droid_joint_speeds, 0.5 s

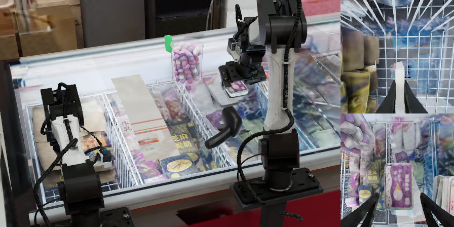R joints -13 110 64 -15 -7 -11, 435 -312 450, 50 0 -87, 0 -100 0, 84. L joints -1 180 123 -31 20 89, 471 165 139, 2 -34 -94, -100 0 -2, 15. Camera -874 312 1351, 78 -25 -58, -30 -95 0

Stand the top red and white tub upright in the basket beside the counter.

[0.00, -0.01, -0.02, 0.02, 0.01, 0.01, 0.09, 0.00, 0.00, -0.01, 0.01, 0.00, 0.00, 0.87]
